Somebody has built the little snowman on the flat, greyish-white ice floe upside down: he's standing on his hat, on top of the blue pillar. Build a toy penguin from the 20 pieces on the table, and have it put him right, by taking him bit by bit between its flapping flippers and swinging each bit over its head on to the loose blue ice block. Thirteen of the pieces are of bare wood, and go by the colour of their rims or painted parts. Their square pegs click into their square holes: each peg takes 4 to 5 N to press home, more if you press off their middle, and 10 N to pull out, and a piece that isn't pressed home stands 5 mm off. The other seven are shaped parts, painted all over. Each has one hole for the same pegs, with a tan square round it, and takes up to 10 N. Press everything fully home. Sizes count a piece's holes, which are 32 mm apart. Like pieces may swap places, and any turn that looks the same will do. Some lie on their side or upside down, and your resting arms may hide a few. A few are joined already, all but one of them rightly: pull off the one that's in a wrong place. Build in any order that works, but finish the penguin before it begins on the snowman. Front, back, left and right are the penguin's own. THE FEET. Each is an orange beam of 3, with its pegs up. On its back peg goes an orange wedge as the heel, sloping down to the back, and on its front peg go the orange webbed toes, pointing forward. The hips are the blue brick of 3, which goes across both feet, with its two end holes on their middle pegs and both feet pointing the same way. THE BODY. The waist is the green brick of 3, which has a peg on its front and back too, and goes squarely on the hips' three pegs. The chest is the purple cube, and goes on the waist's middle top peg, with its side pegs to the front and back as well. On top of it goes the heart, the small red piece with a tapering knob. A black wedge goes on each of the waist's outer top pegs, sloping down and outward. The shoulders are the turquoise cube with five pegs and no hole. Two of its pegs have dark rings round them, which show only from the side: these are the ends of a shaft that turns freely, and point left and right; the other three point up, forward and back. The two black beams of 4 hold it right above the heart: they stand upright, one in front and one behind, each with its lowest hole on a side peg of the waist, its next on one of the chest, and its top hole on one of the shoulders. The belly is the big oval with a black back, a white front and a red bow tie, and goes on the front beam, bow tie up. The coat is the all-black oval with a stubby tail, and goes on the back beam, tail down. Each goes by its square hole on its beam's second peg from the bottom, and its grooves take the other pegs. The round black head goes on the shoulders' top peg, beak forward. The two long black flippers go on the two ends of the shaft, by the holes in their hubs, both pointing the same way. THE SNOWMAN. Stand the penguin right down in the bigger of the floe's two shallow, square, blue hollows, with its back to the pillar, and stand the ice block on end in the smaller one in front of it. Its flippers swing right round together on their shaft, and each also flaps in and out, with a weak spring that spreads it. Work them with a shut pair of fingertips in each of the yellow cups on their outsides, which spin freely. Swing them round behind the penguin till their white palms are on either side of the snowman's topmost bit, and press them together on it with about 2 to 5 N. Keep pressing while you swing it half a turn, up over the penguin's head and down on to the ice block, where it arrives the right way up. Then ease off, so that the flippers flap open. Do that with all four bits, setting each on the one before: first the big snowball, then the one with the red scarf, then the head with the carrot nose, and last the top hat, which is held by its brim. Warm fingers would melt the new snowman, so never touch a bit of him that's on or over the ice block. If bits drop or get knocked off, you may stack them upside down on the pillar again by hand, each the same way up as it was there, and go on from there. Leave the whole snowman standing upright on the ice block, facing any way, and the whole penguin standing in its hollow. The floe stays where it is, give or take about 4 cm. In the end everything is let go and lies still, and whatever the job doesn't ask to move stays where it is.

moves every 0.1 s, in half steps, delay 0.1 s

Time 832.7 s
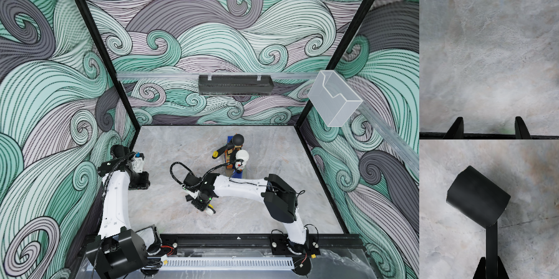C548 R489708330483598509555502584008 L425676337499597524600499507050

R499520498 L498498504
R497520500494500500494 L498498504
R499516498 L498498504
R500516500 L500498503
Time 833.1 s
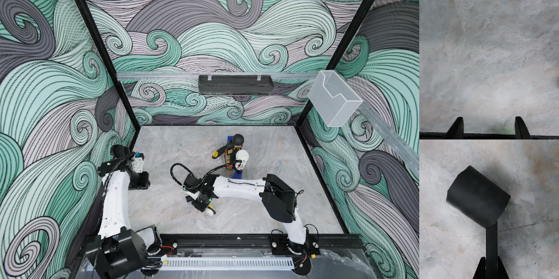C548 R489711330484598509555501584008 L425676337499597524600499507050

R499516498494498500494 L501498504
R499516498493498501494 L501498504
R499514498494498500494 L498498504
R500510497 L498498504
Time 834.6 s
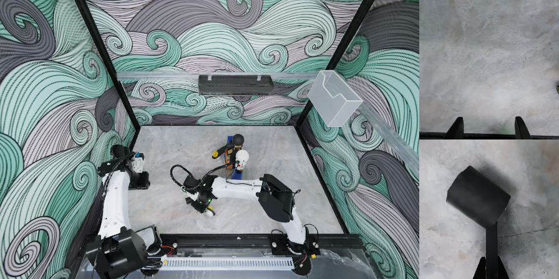C548 R489713329484598507554503584008 L425676337499597524600499507050

L501498504
L501498504
L498498504
L498498504
R500500500500502500519 L498498504
R500500500500502500519 L501498504
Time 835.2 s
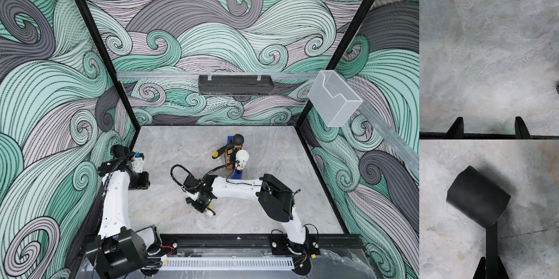C548 R489714329484599506554504584009 L425676337499597524600499507050

R500500500500502500514 L501498504
L500498503
L498498504
L498498504
R503490500 L500498503
R504478499 L501498504
R509458498 L508500503500500497500
R514438498 L514504501499496496500
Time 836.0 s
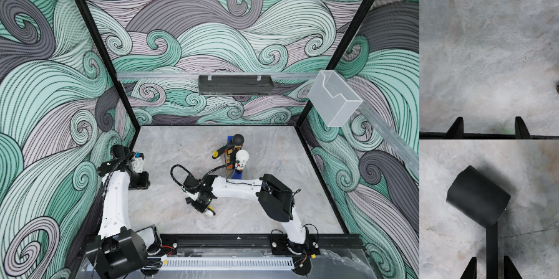C548 R489714329484599506554503584025 L425676337499597524600499507050

R521420497 L534510497495488494500
R524404500502504506500 L552518492492480491500
R541396499505506509500 L565528486488472489496
R558400497505508509500 L570536479482464489500
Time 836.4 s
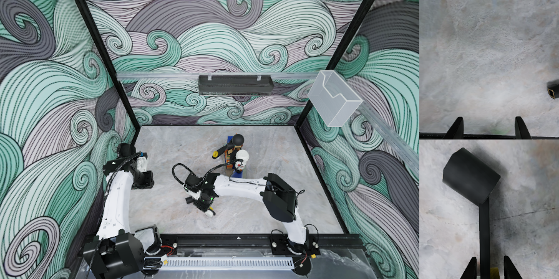C548 R493708329486599505555503584025 L431676338501597523599497510049

R567420495502510506500 L560536480484464490500
R574432494503512503500 L555534478483460493500
R577438491501514502500 L553534478483460496500
R583438492501514502500 L557534480483460496500
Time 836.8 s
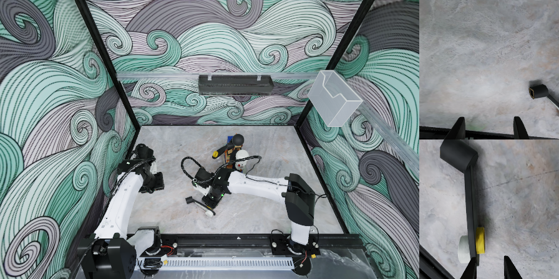C548 R503699328484599507559504581025 L442680336503598517597493523047

R563444493503510503500 L537530484485466497500
R563444493503510503500 L537532484484464500494
R569446491504512502500 L542534485484464503494
R584442490504514502500 L557538483485464505500
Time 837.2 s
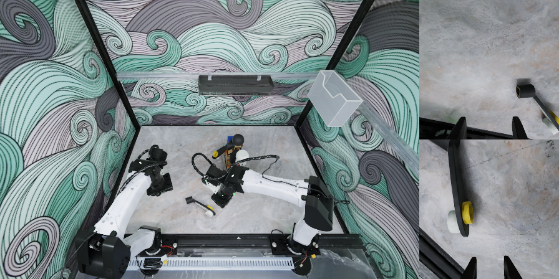C548 R511693328484598508562504578025 L449683335503599513593492535044

R567448492504512502500 L538532489488468505500
R571452497504514502500 L536532490490464506500
R577460500504516499500 L541532489492464509500
R595464500503520497500 L554536485491464511500
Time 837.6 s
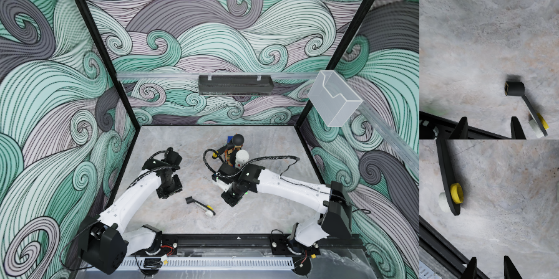C548 R523686327483598509568505573025 L460686333501600508588495548042

R574464500504516499500 L536530490494468508500
R574464500506516500500 L533530492495464510494
R579468500507518499500 L540528492498464513494
R596468501506522498500 L553534488496464514500
